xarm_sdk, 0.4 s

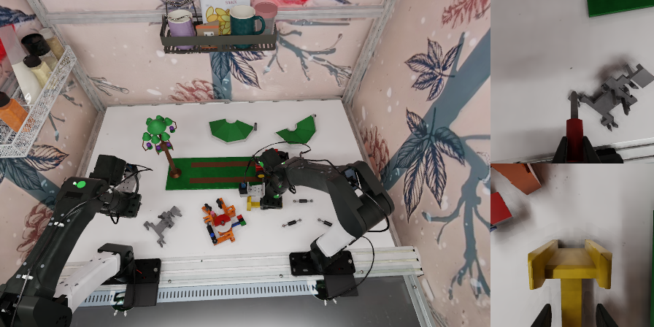R 211 -135 30, 2 29 -96, 100 -8 0, 38. L 158 276 140, 26 -4 -97, -17 -98 -1, 13. Camera -193 -48 893, 55 -3 -83, -4 -100 0
right.set_servo_cartesian([210.8, -134.5, 30.0, -179.7, -17.2, 85.1])
right.set_gripper_position(338)
left.set_servo_cartesian([157.9, 276.1, 140.1, -179.4, -15.1, -10.2])
left.set_gripper_position(119)

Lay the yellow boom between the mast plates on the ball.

right.set_servo_cartesian([209.0, -133.2, 22.6, -179.0, -17.3, 84.9])
right.set_gripper_position(332)
left.set_servo_cartesian([157.9, 276.1, 140.1, -179.4, -15.2, -10.2])
left.set_gripper_position(0)
